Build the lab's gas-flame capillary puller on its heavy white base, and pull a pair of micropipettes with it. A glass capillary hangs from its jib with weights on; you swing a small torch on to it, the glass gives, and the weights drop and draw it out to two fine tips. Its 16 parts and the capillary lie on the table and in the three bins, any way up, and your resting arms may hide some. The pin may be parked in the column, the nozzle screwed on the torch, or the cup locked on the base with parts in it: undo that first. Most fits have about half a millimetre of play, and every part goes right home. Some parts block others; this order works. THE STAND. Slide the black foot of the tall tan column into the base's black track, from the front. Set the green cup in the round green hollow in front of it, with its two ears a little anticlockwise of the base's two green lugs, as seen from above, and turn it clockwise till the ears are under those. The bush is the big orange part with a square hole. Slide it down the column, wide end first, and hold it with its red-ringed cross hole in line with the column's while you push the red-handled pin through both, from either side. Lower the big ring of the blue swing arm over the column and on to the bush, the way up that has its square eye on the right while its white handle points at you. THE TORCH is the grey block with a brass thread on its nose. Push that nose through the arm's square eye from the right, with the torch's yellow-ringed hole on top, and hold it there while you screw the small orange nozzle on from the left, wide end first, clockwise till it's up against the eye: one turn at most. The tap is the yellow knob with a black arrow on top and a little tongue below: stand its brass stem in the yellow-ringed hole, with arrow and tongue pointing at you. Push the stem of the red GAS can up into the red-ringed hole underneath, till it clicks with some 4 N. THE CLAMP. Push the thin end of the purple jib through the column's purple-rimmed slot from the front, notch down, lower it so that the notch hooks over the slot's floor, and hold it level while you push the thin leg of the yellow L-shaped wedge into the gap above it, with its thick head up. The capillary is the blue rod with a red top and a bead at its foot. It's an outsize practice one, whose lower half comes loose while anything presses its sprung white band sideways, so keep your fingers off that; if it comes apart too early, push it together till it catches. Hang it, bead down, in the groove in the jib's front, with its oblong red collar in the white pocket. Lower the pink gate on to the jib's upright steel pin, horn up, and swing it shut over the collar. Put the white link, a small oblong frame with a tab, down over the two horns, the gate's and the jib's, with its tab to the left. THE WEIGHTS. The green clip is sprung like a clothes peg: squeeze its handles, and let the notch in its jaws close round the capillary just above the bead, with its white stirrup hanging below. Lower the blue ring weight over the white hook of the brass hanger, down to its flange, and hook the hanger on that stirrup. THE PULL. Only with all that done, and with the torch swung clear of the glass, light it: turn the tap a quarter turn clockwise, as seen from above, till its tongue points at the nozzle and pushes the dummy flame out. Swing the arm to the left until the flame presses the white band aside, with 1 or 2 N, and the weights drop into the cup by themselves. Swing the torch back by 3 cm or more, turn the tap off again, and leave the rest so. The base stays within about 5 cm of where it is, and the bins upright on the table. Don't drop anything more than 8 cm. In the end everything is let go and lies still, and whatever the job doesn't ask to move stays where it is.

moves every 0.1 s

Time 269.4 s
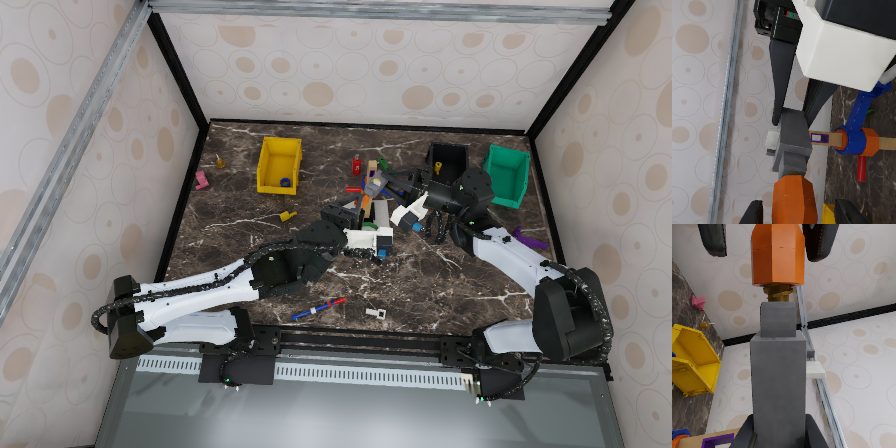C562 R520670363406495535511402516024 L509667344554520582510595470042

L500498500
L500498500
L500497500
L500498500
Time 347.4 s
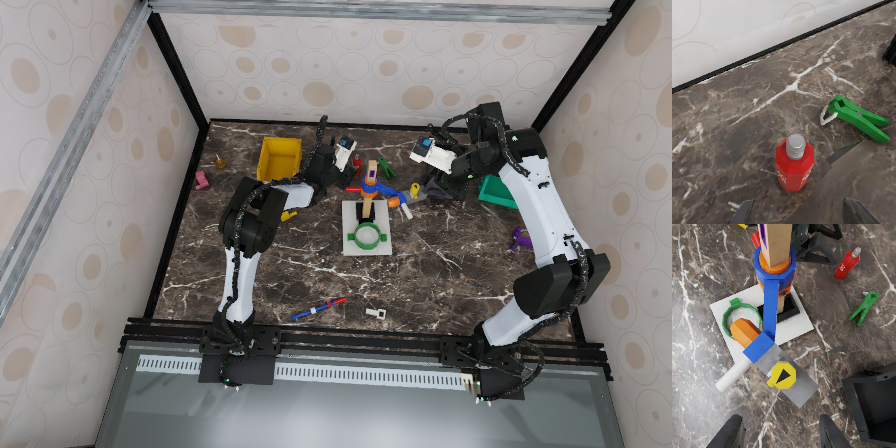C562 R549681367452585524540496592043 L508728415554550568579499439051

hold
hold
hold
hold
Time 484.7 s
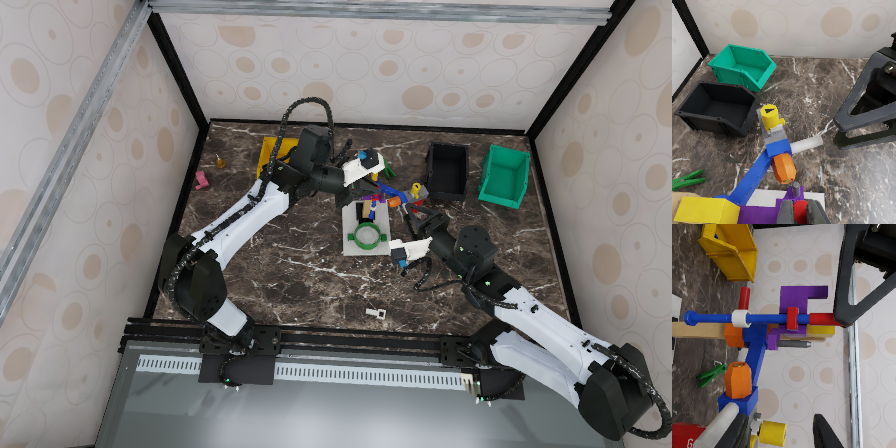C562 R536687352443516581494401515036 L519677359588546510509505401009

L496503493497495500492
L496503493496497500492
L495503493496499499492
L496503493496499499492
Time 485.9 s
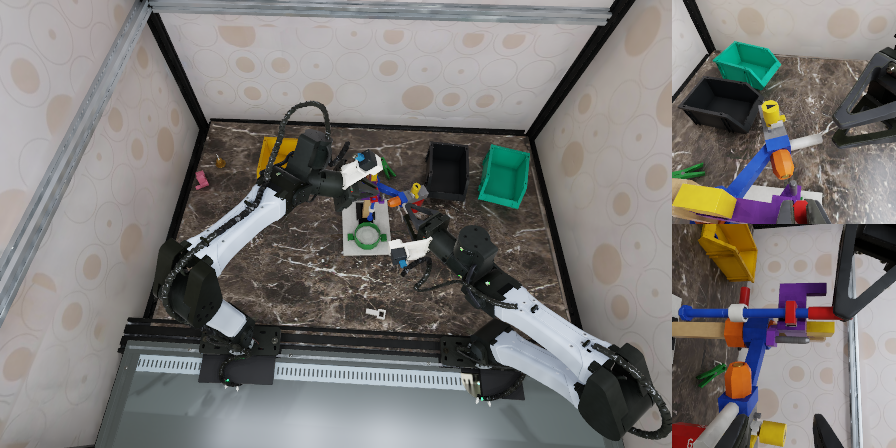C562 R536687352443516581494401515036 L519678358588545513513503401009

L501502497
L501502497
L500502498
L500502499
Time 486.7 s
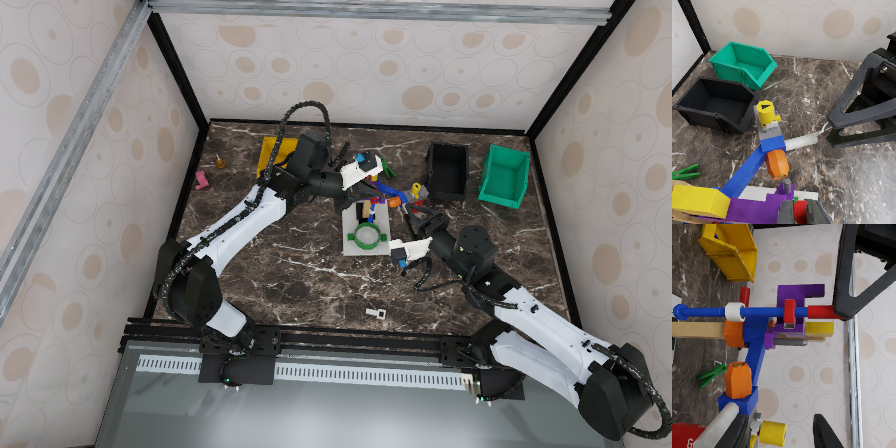C562 R536687352443516581494401515036 L519678357588545511512502401009

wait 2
L501501501501500500492
L502501501503500500492
L502501501
L501502502502500500492
L501501503
L500501503
L500501503
L500502503
L500501502
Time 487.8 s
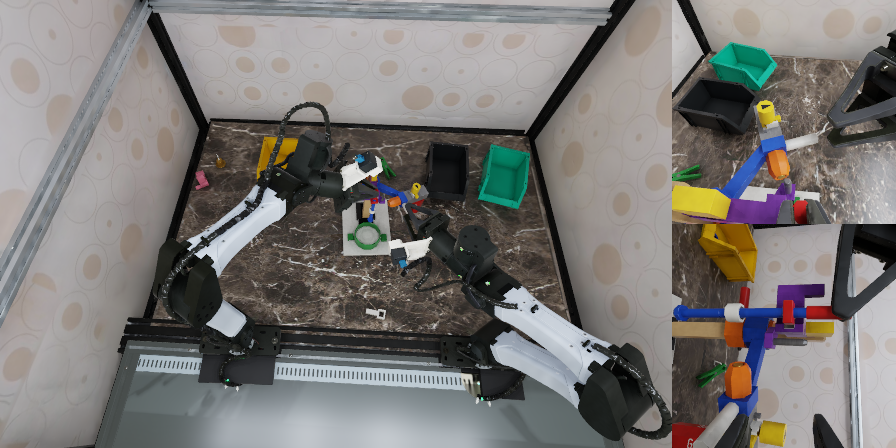C562 R536687352443516581494401515036 L519678358589545511511503401009

L500501502
hold
hold
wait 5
L501502501
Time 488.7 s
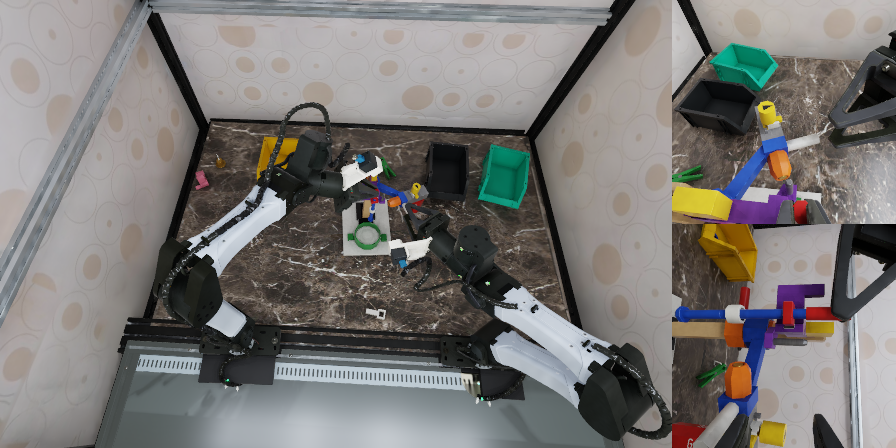C562 R536687352443516581494401515036 L519678358589545512511504401009

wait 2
L500500501
L500500501
L500500502
L501500502
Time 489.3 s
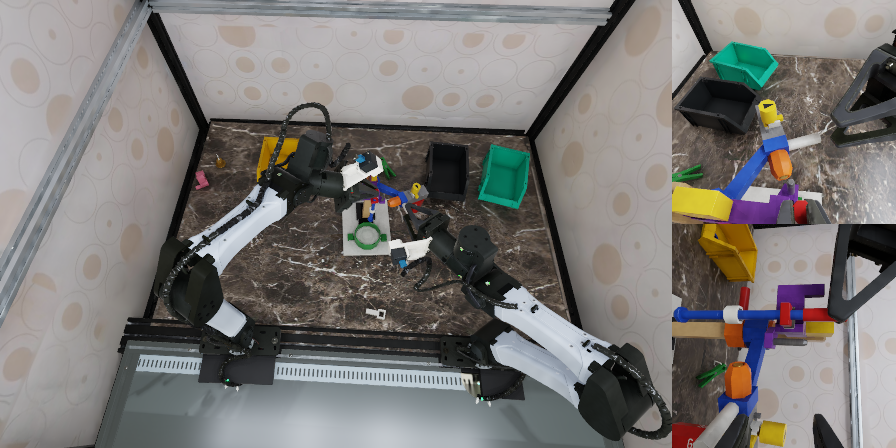C562 R536687352443516581494401515036 L519679358588545512511503401009

L501500502
L502498501
L502498501
L502497501
L501497502
L501497503
L501497504
L501497503
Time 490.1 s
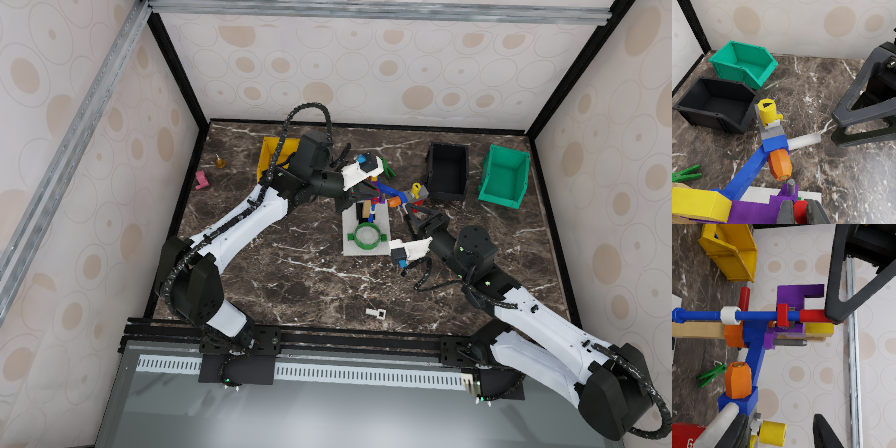C562 R536687352443516581494401515036 L519679358588545511511503401009

L501497504
L500497504
L500497503
L500496503
L500496503
L500497503
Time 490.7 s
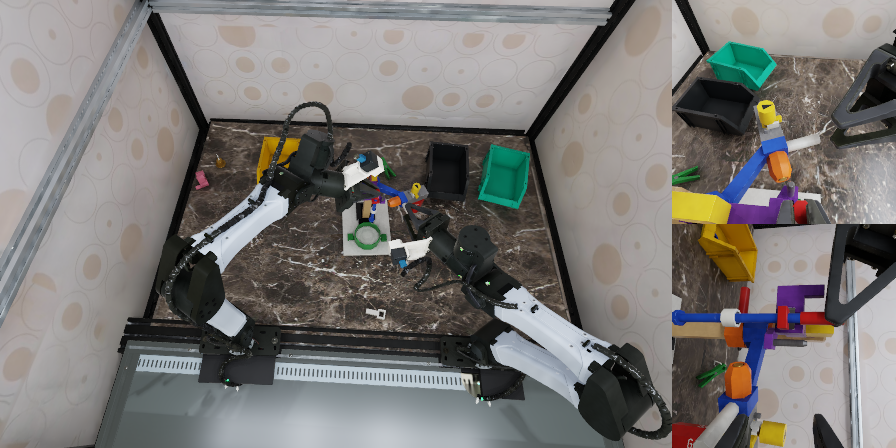C562 R536687352443516581494401515036 L520679358589545510510502401009

L499497503
L499497503
L499497503
L499497503
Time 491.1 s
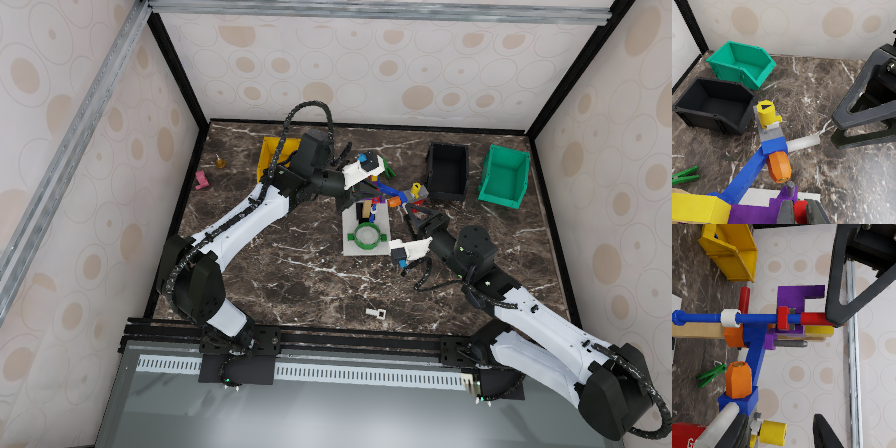C562 R536687352443516581494401515036 L520679358588545510510502401009

L499497502
L499497502
L499497502
L499497502
L499498502
L499498501
L500498501
L500498500
L500498500
hold
L500498500
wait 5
L499498499
L499497498
L498496498
L498495497
L498495497
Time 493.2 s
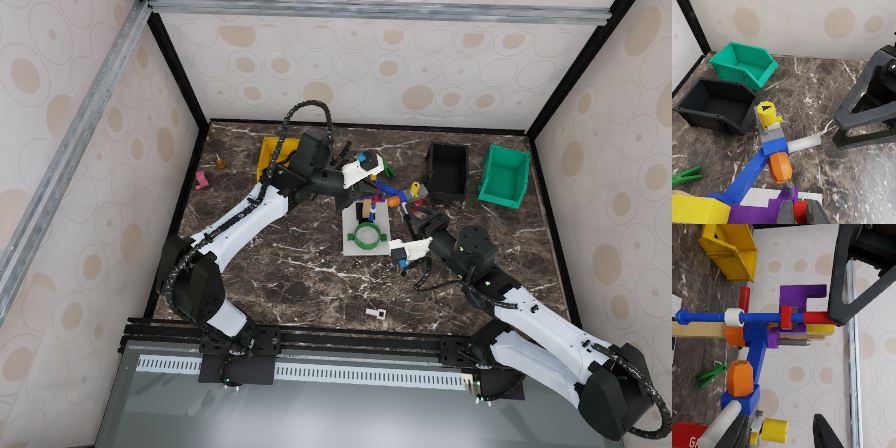C562 R536687352443516581494401515036 L519678359588545511511503401009

L497494497
L498494497
L498494498
L498493498
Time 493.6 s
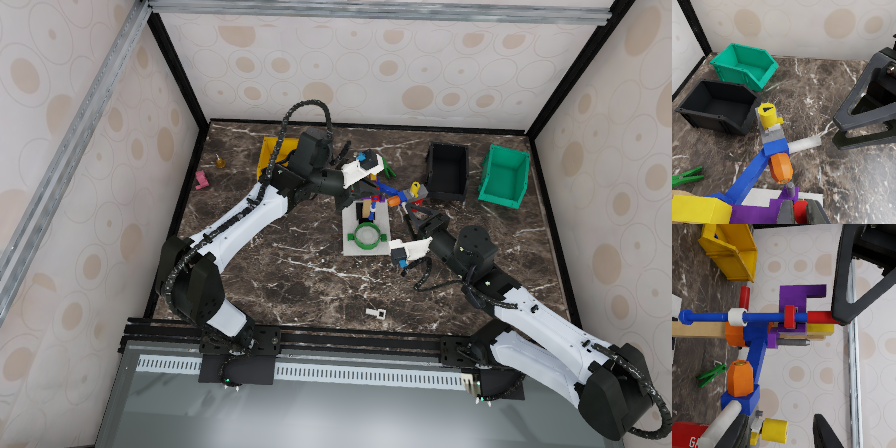C562 R536687352443516581494401515036 L519678359588545512512504401009

L498493498
L501496495
L503497495
L504498495
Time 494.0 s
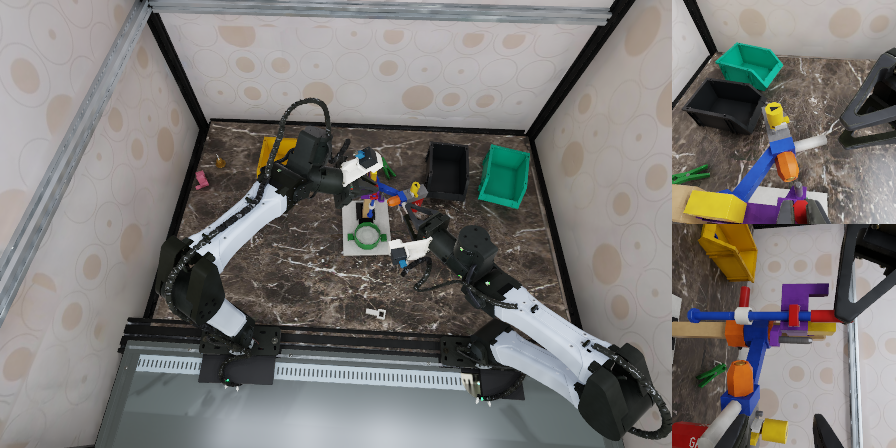C562 R536687352443516581494401515036 L519677360588546513513505401009

L506499495
L506501495
L507502495
L506503496
L504503497
L504504497
L503504497
L503504497
L503504497
L503504497
L503504497
L503504497
L503504497
L503504497
L503504497
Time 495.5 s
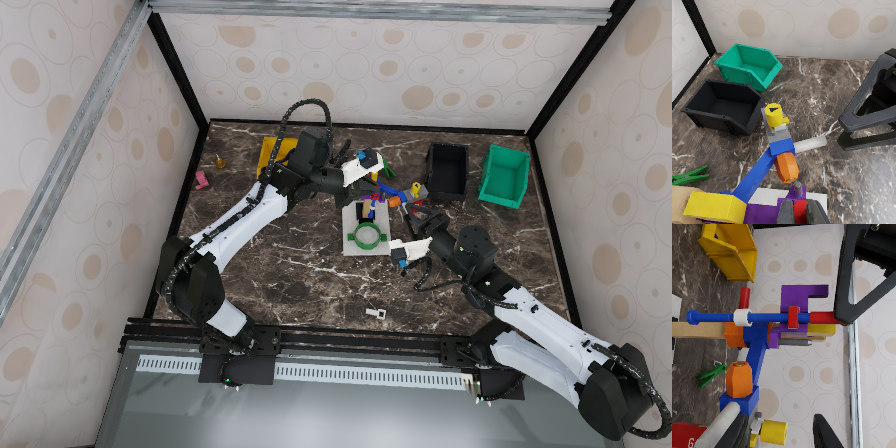C562 R536687352443516581494401515036 L519677360588545513512505401009

L502504498
L501504498
L501503499
L500503499
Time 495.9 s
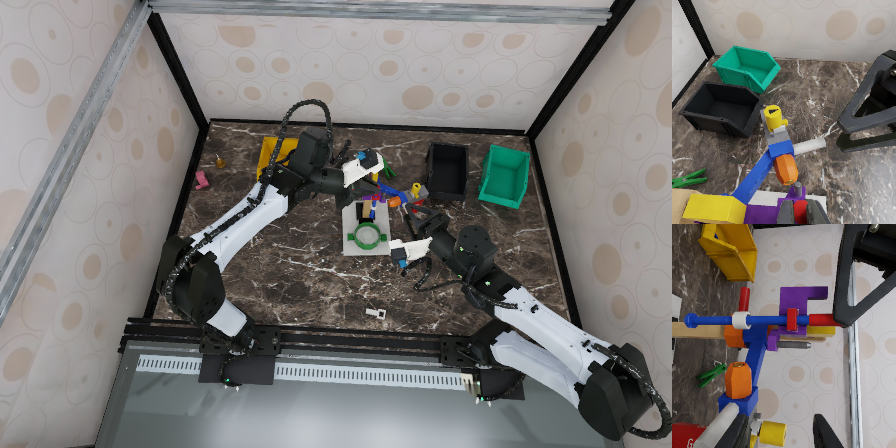C562 R536687352443516581494401515036 L520678360589544512511504401009

L500503499
L499503499
L499503499
L499503500
L499503500
L499503499
L499502499
L499502499
L499502499
L499502499
L499502499
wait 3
L499501500499499501525
L500501500499499501525
L500500499500500501520
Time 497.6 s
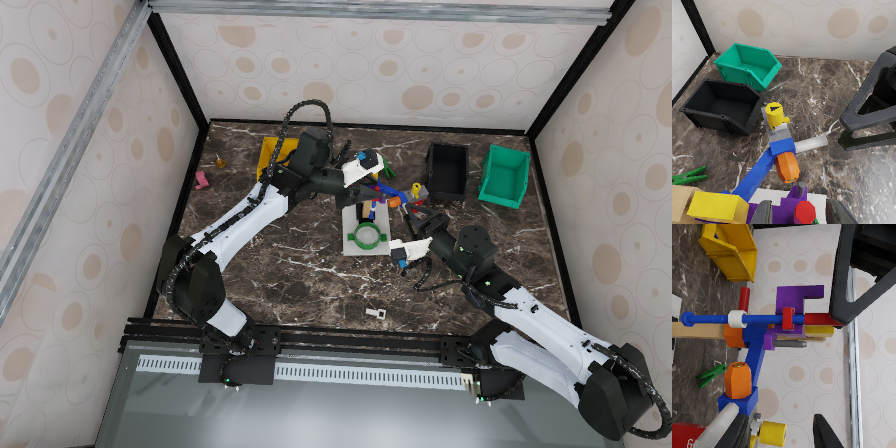C562 R536687352443516581494401515036 L519678360588545513512504401033

hold
hold
hold
hold
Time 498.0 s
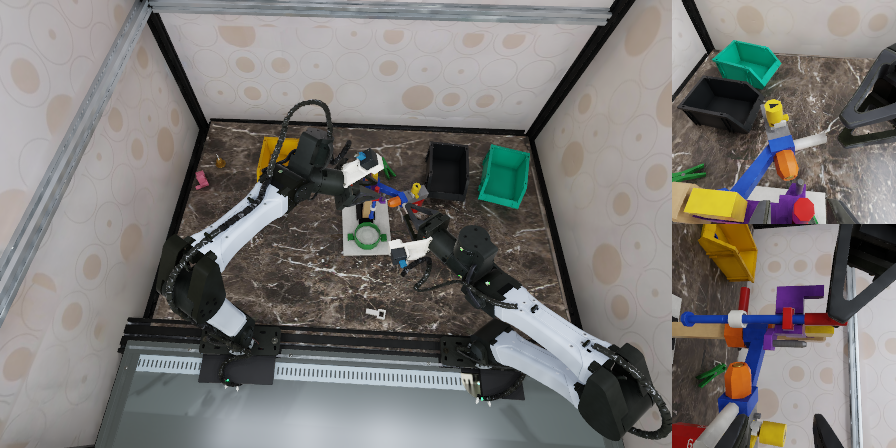C562 R536687352443516581494401515036 L519679360588546512512503401033

L500498500
L500498500
L500497500
L501497500
L487493498500500500500
L472488495
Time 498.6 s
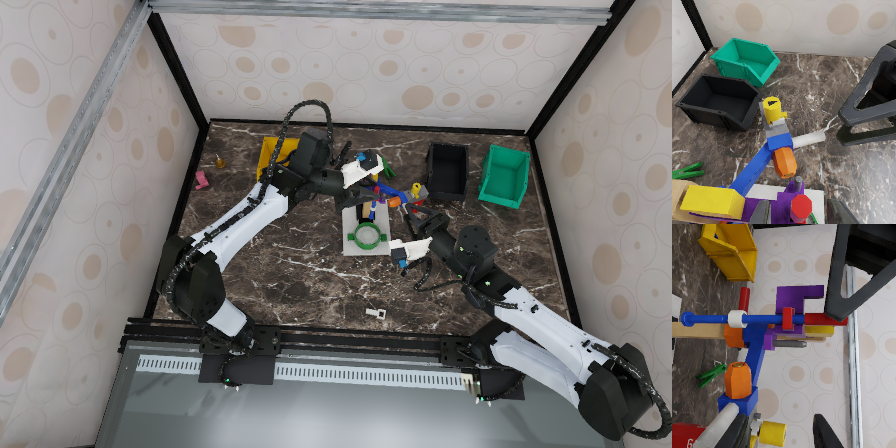C562 R536687352443516581494401515036 L518679360587547512512502401033

L462483491499501500500
L461483494500497500500
L467488496500495501500
L472496500500492502500
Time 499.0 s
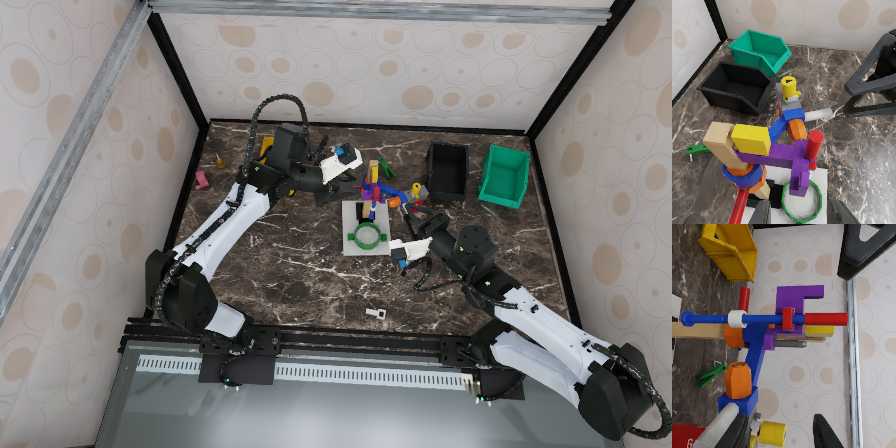C562 R536687352443516581494401515036 L507675361586548518519503402033

L471502504499490503500
L464509508499486504500
L459513510497483506500
L463513508497484505500
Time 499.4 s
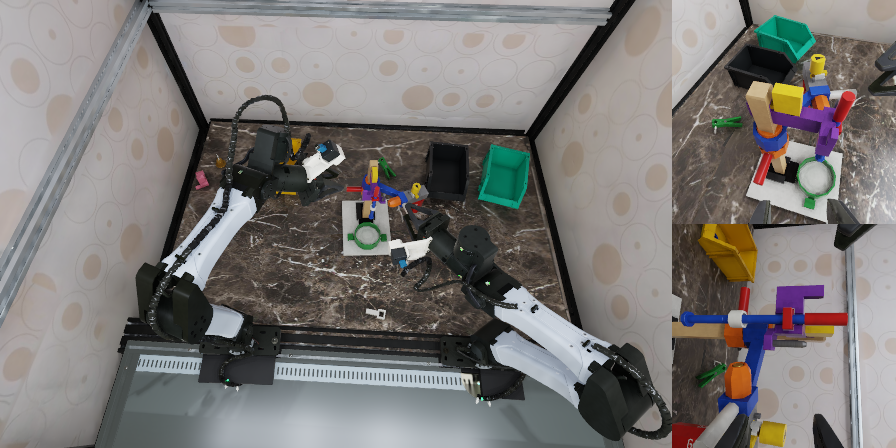C562 R536687352443516581494401515036 L496676365581551529531504405033

L463512510497483505500
L460513511498482505500
L465511510498484504500
L464512511499483502500
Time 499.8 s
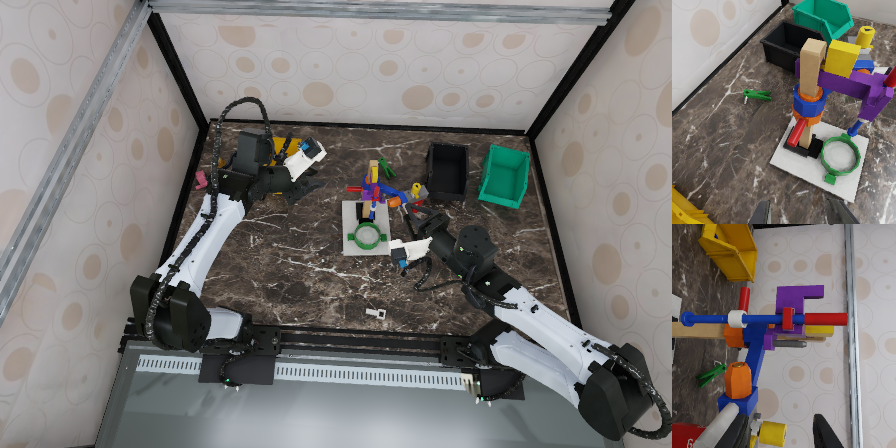C562 R536687352443516581494401515036 L486679369573555541546505411033

L463512513501481501500
L467511513502483500500
L467510516505482499500
L466510519507482497500
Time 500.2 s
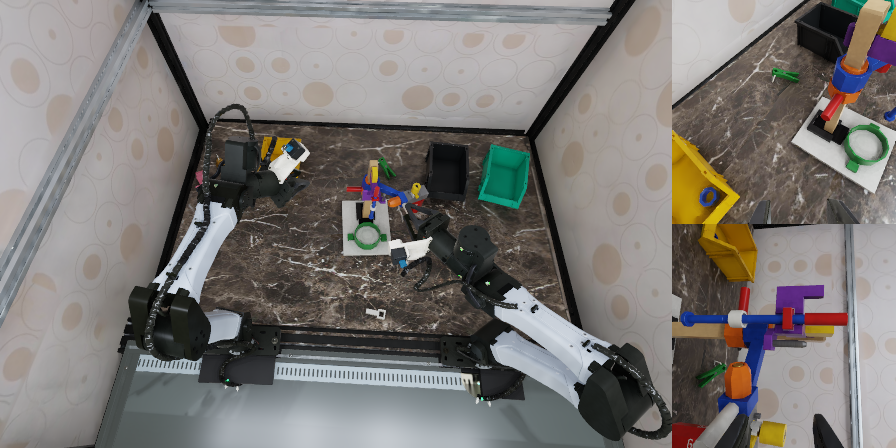C562 R536687352443516581494401515036 L475684372564556552560506420033

L469510517507483497500
L467509518507482497500
L466508519509481497500
L468507517508483497500
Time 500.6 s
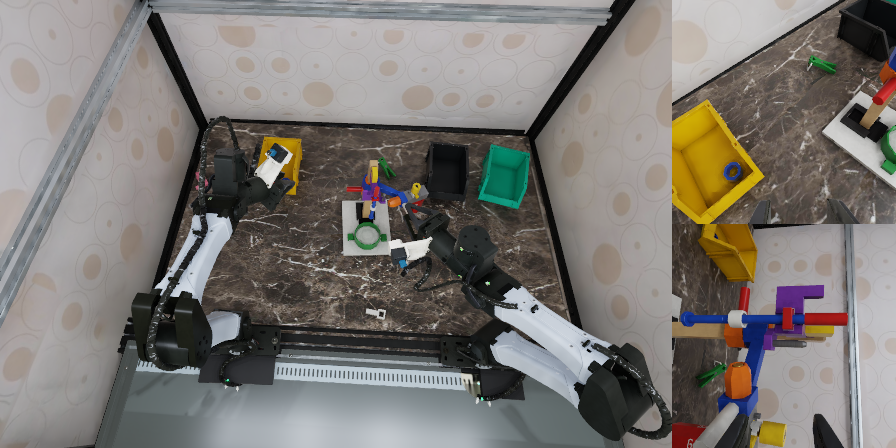C562 R536687352443516581494401515036 L465691377554554564573506432033

L466508518508482497500
L464508520509481497500
L467507517509482497500
L465508517509481497500
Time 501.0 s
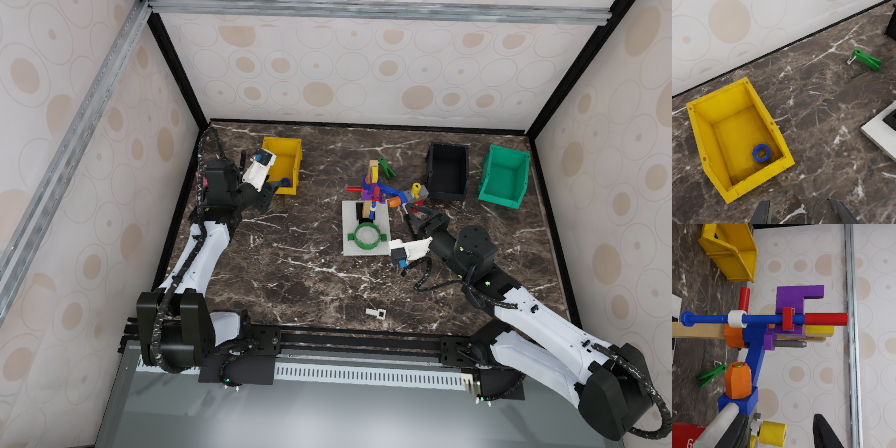C562 R536687352443516581494401515036 L455697381543551574584507446033

L463506519510481497500
L465505518510482498500
L463508518509481498500
L462511518509481497500
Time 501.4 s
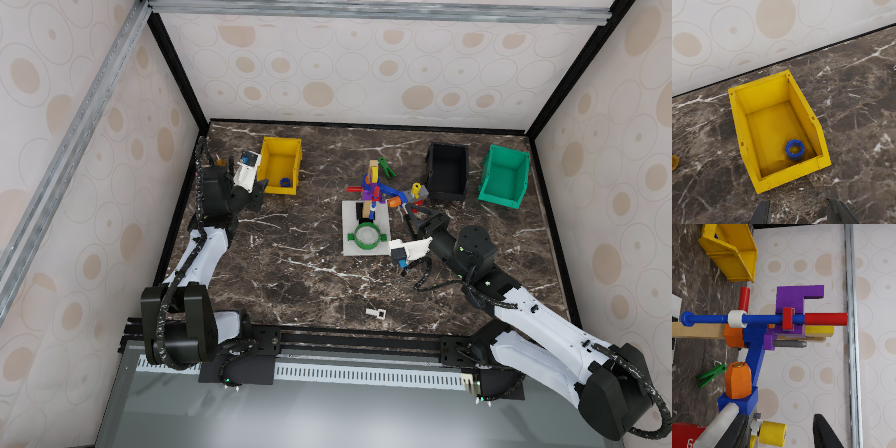C562 R536687352443516581494401515036 L446701385530547583592508462033

L464510517508482497500
L463511517508481497500
L462509517509480498500
L465508515509482498500
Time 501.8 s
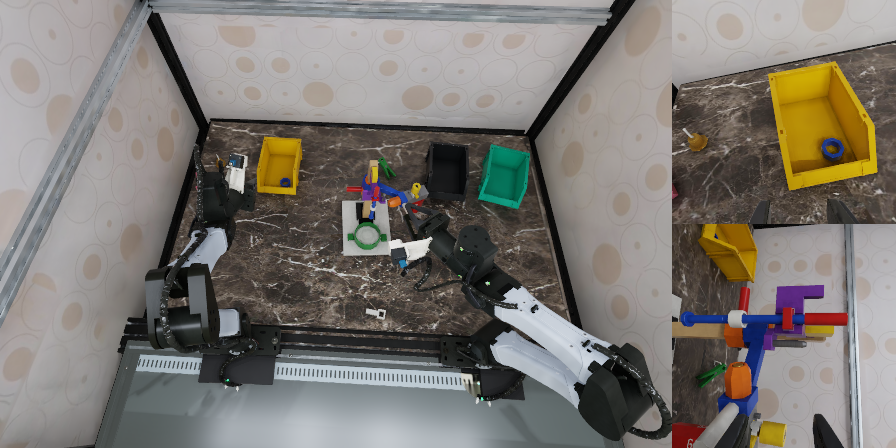C562 R536687352443516581494401515036 L436708390517544588597507478033

L462510514509480498500
L460509515510479498500
L462507513509481498500
L460509513509480498500
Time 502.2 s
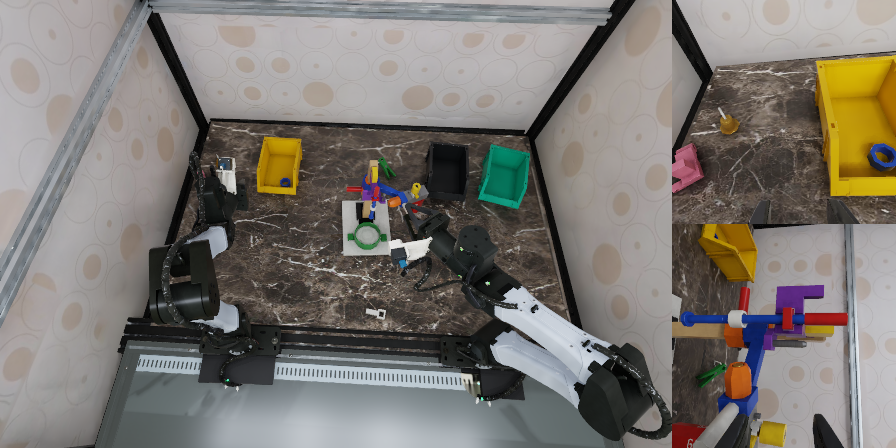C562 R536687352443516581494401515036 L426715394502542591600506495033

L459508512510479498500
L463508511509481498500
L462510509508480498500
L459509510509479498500
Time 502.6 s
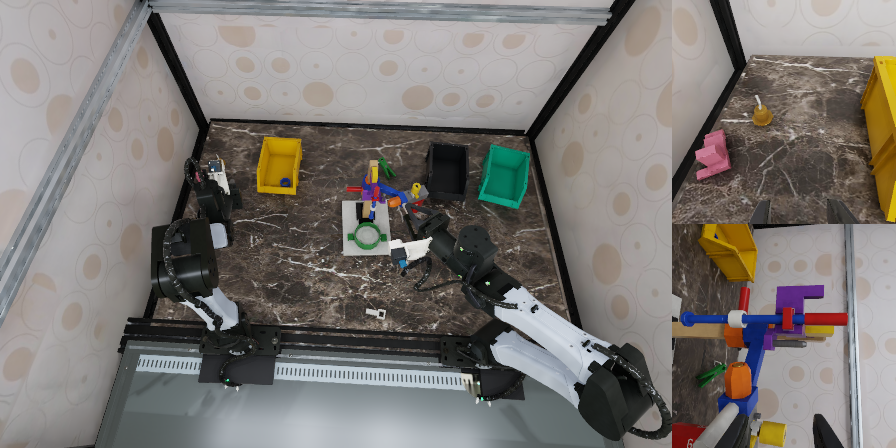C562 R536687352443516581494401515036 L416722398487540591599504512033

L462507510509481499500
L460507511509480499500
L461500514511480500500
L461497515512481500500
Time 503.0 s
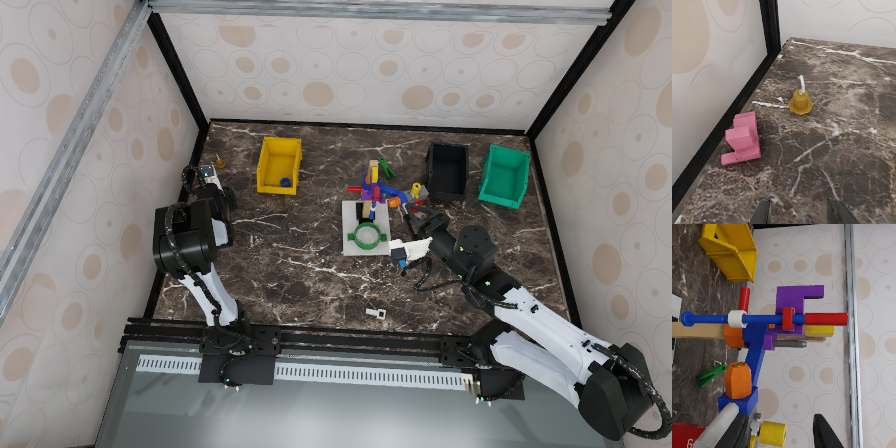C562 R536687352443516581494401515036 L406731400473541587596503529033

L470493511510485500500
L475493508509487500500
L479494508508490500500
L480499508506491500500
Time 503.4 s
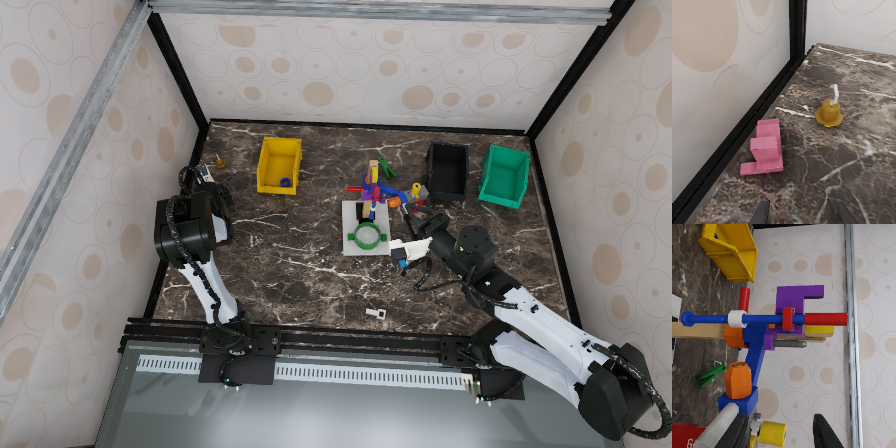C562 R536687352443516581494401515036 L401733403465538585593501538033

L482501506505492500500
L484499505505492500500
L486497505505493501500
L486497505505493501500
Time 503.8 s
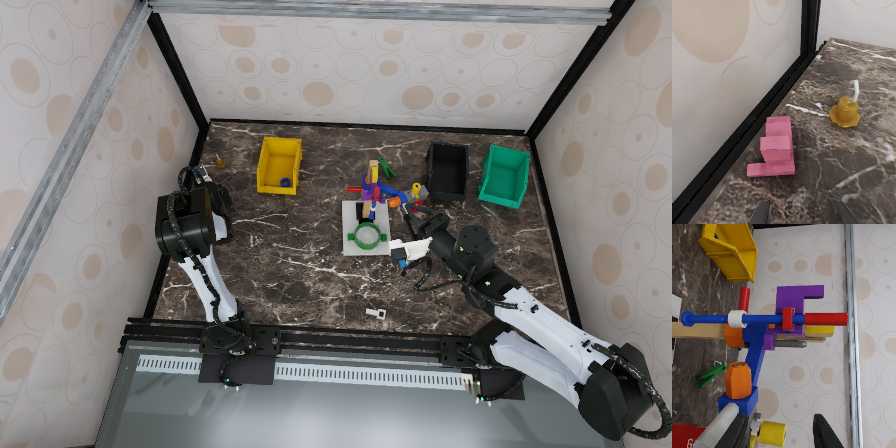C562 R536687352443516581494401515036 L398736404461539584591501542033

L486497504505493500500
L486498504505494500500
L487496503505494500500
L489494502505495501500
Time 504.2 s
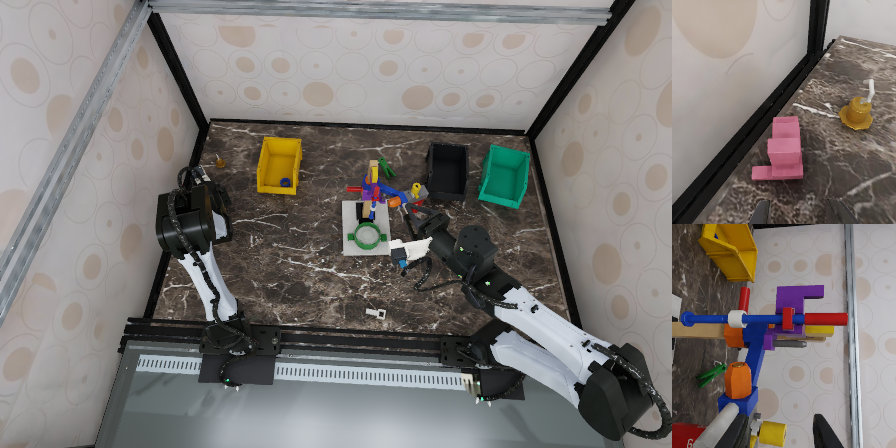C562 R536687352443516581494401515036 L396737405459539583590501544033

L492492501505496501500
L492492501505496501500
L493493501504497501500
L493493501504497501500
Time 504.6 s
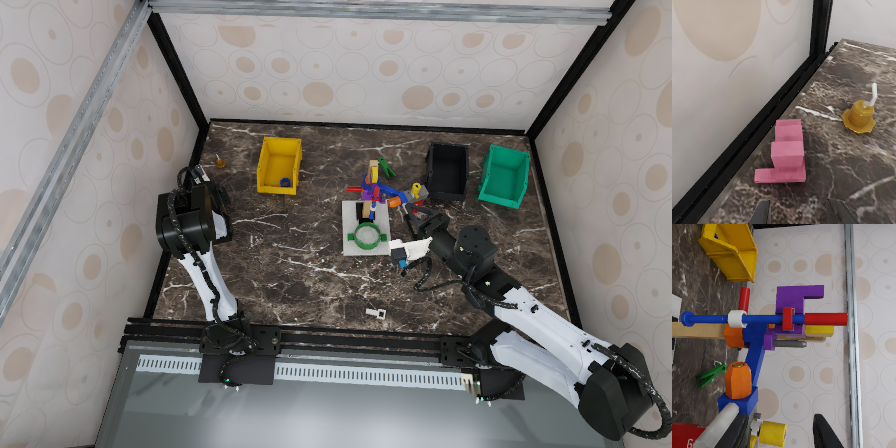C562 R536687352443516581494401515036 L395736405458538583589501545033

L494494501504497500500
L496496501503498500500
L498497501
hold
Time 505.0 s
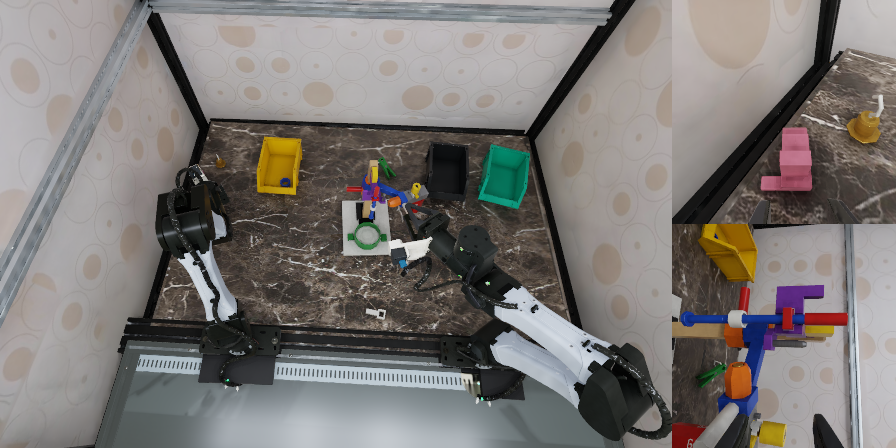C562 R536687352443516581494401515036 L394735406456535583588500547033

hold
hold
hold
L496504507499501500511
L493507514499502500511
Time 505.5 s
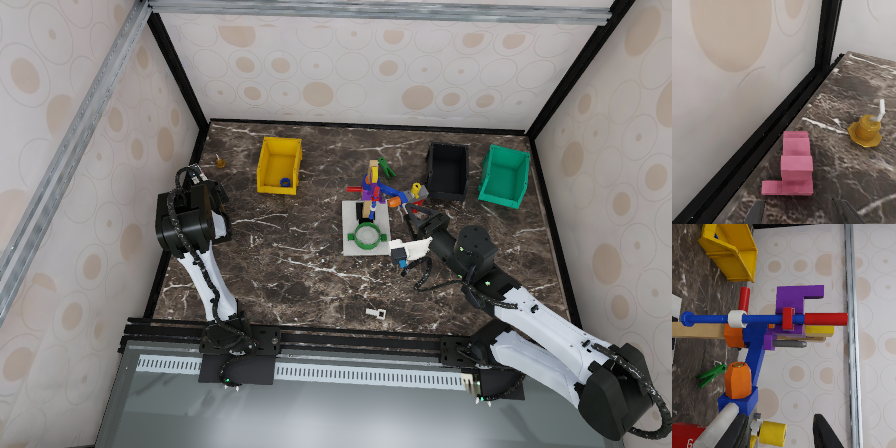C562 R536687352443516581494401515036 L393735407455534583588499548041

L494508513499502500507
L497510511498503500500
L500510509497503499500
L500509511498503500500
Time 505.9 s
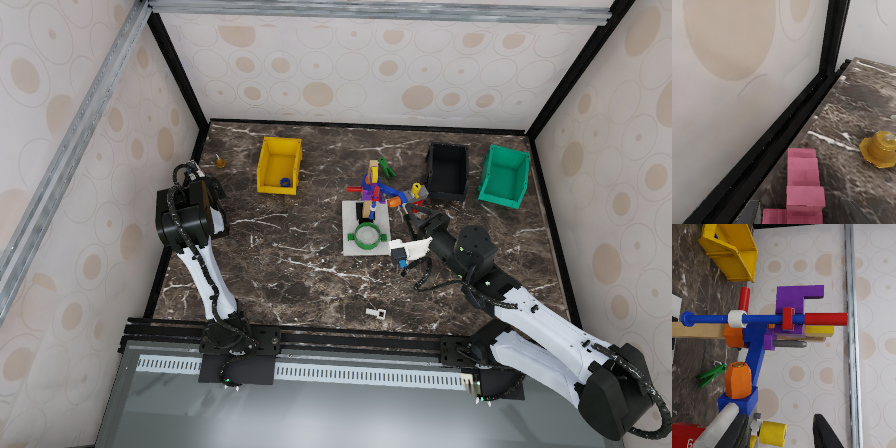C562 R536687352443516581494401515036 L390736411455533583588499548045

L500509509497503500500
L501511505496503499500
L501510504496503499500
L501510505497503500500
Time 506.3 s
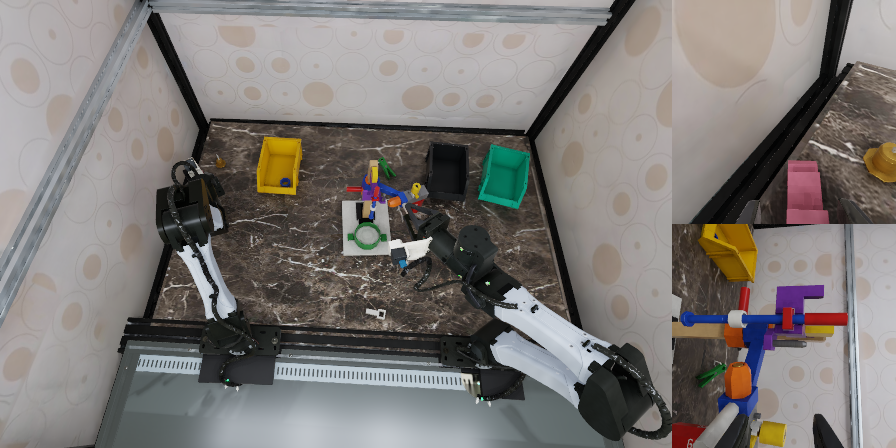C562 R536687352443516581494401515036 L389736414455532583587498548045

L501510506497503500500
L501511506497503500500
L502508504497503500500
L503506502497503500500
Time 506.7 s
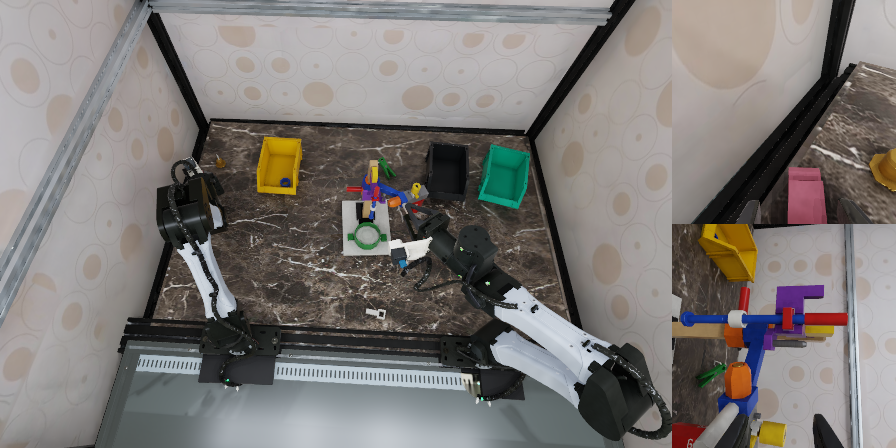C562 R536687352443516581494401515036 L388737415454532583587498549045

L505506500497503500500
L505507500497503500500
L505507500497503500500
L505506500497503500500
L504506500497503500500
L503505500497502500500
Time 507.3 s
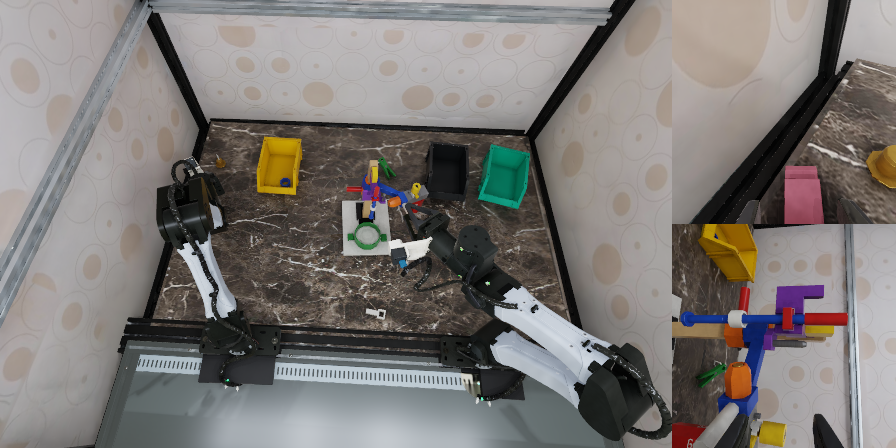C562 R536687352443516581494401515036 L388738415456533583588499547045

L502504500
L501503500
hold
hold
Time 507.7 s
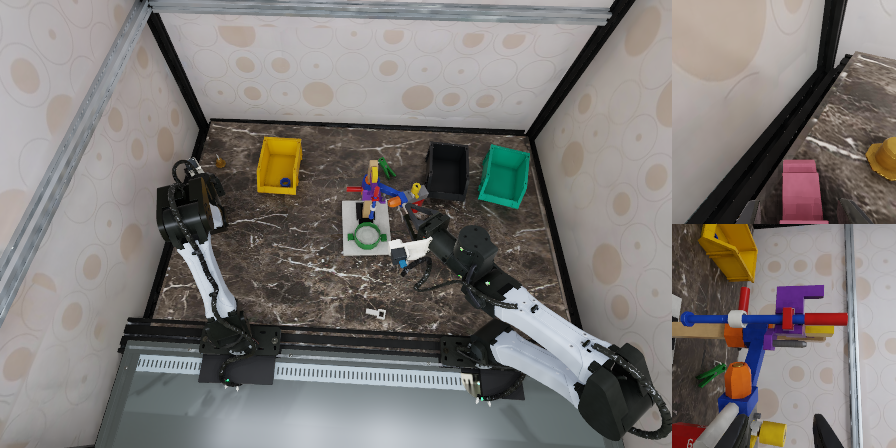C562 R536687352443516581494401515036 L389739415457535583589500546045

hold
L500499500500500500460
L500499500500500500460
L500499500500500500476
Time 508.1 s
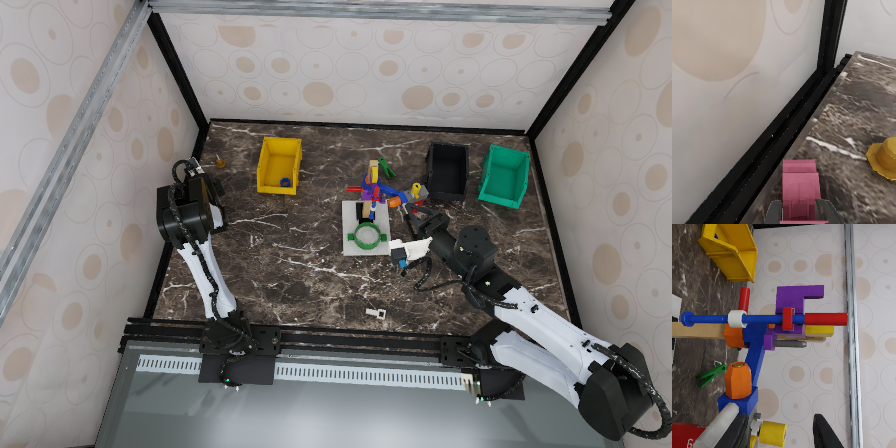C562 R536687352443516581494401515036 L389739415457535583589500546021

L500499500500500500480
L500499500500500500480
L500499500500500500480
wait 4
R501503499496500501500 L501484499498500500490
R502505498491500502500 L502470497496500501490
R502506498489500503500 L502464496495500501490
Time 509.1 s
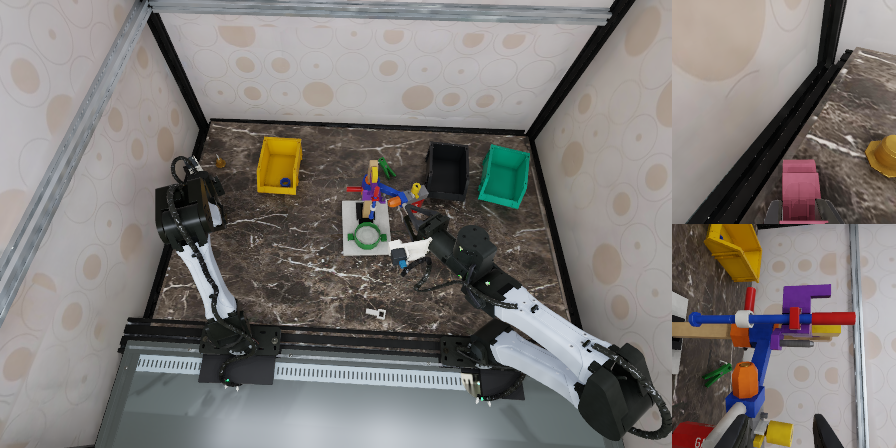C562 R536689352443519580494402519036 L389737415457538582589501546021

R502503497488500504500 L511457496499502506490
R503501497487500505500 L520459495501505510490
R503502496486500505500 L529464493501506513490
R503500496485500506500 L536470487499507515490
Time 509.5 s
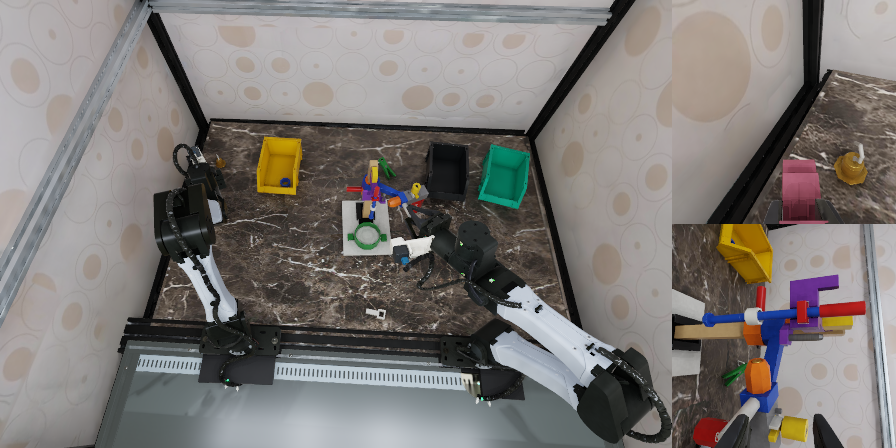C562 R537690352444526579498405530036 L396726414460535585591508540021

R503498496483501507500 L536472483499506516490
R503495496483501508500 L534473481500506516490
R503494496482501509500 L532474479501505515490
R504497495481501509500 L532474477502505515490
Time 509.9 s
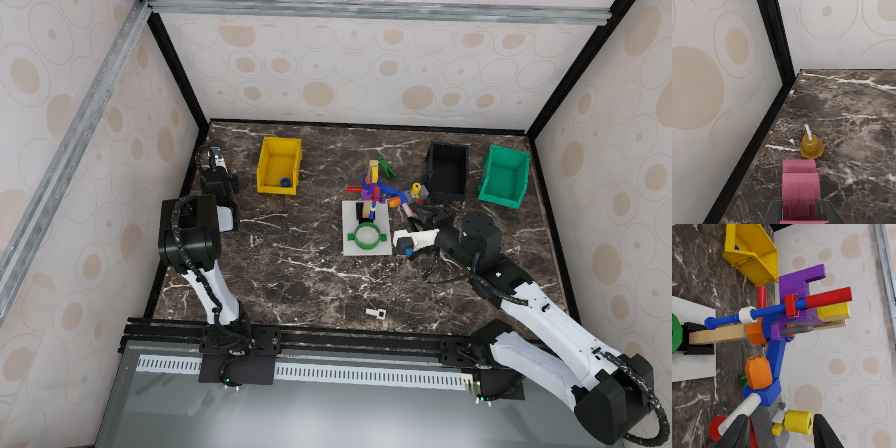C562 R539687352444532576506410542036 L409722409464534587593523530021

R504499494481500508500 L531472477502504514490
R503500494480500508500 L531471476503504514490
R502501494480500508500 L530471476503504514490
R501501494480500508500 L528476474502503513490
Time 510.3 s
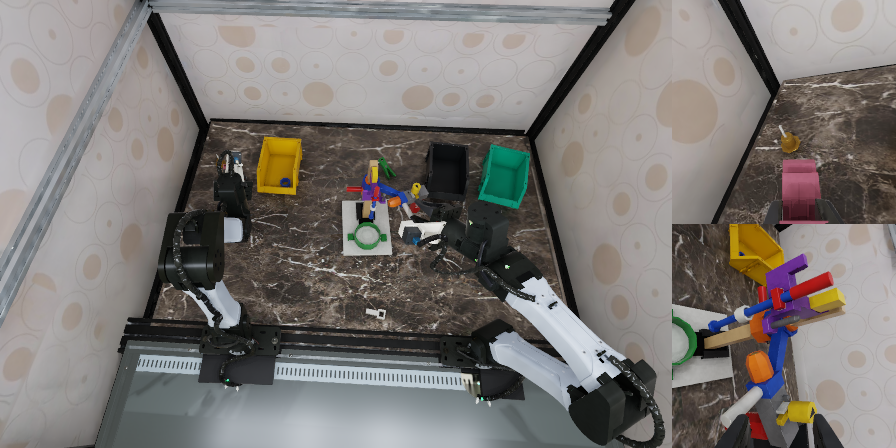C562 R541685352443539572514418555036 L421715402468529590591535521021

R501501493479500508500 L528479473502503513490
R501500493479500509500 L528481471501503513490
R501500493480500509500 L527483471500502513490
R501501492480500508500 L526483470500502513490
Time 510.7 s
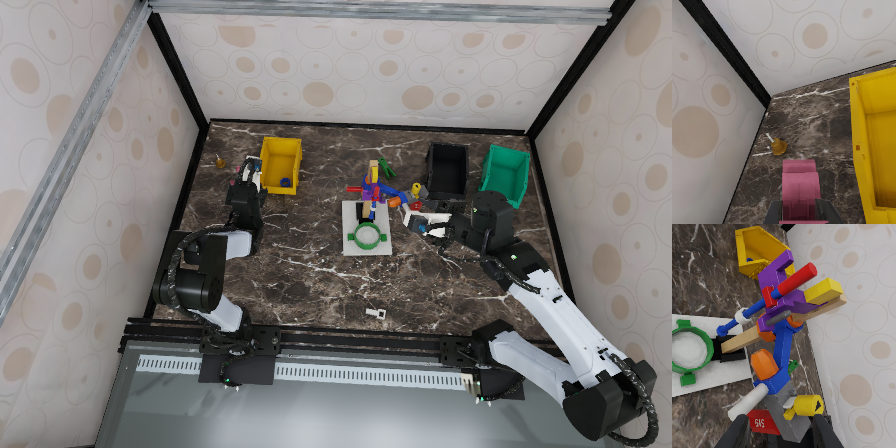C562 R542684352441545567522429567036 L433710395473524593588545514021

R500501492479500508500 L525485469500501513490
R500501492479500508500 L523488469499501512490
R500501492479500509500 L523489469499501513490
R500502491479500509500 L522489469499500513490
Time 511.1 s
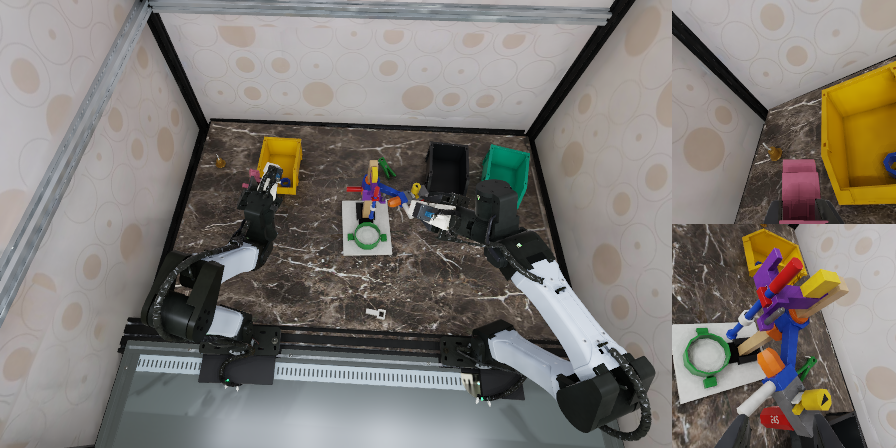C562 R543683352439551561528442576036 L444704387477520595583556508021

R499501491479499509500 L521490469499500513490
R499500491479499509500 L520490468499500513490
R498500491479499509500 L519490468500500513490
R498501490479500509500 L519491469500499512490
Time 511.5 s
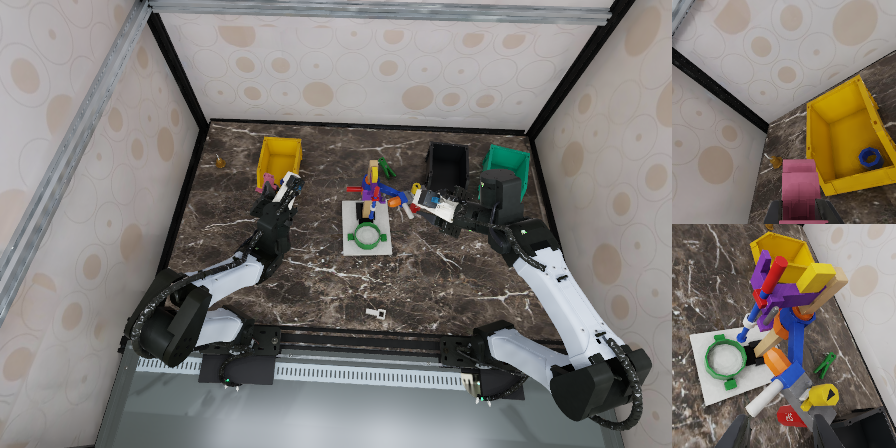C562 R544681353437555554534457584036 L456698378482516597576565503021

R498501489479500509500 L519492470500499512490
R498501489479500509500 L519492470500499513490
R498501490479500509500 L518490471500499513490
R497501490479499510500 L519487472501500512490
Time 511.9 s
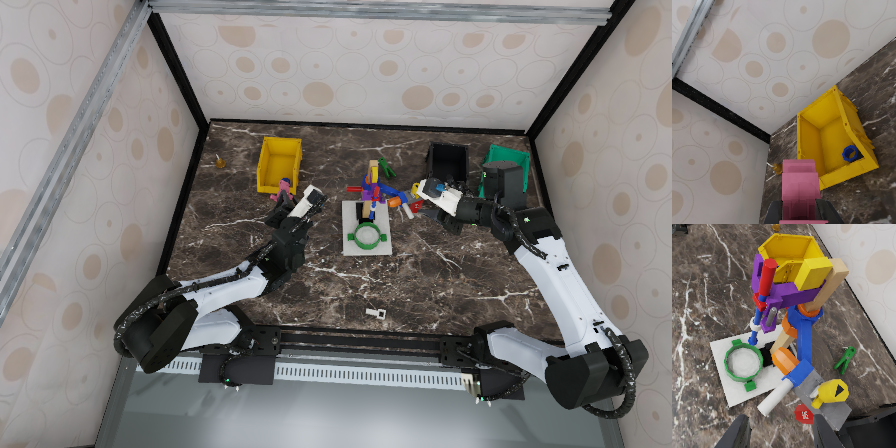C562 R544681353434558547538472588036 L466696369487514598567574498021

R497501490478499510500 L520484473502500512490
R497500489478500510500 L522480474503500511490
R496499489478500510500 L524478476504500510490
R496500488479500510500 L524478477504500510490
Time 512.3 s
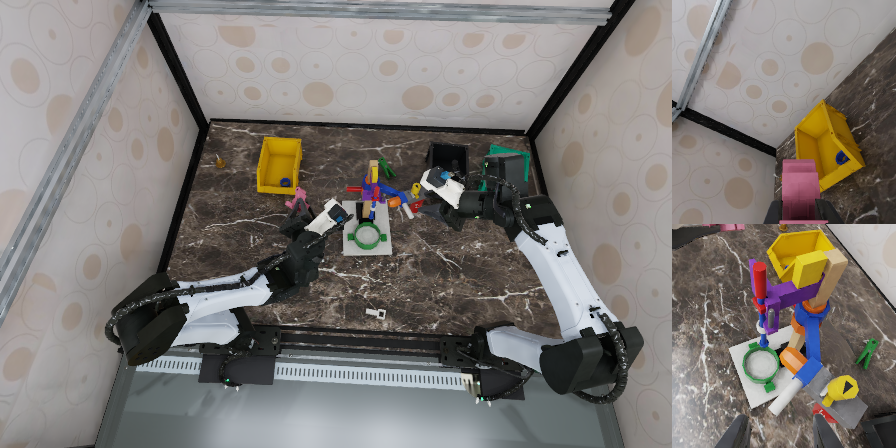C562 R544680353431560540542489590036 L477691360494510599558581495021

R496500488478500510500 L524480477504500511490
R496501488482499508500 L514487485503499509490
R495500488482499508500 L515488485503499509490
R495499488482499509500 L519486484503501509490
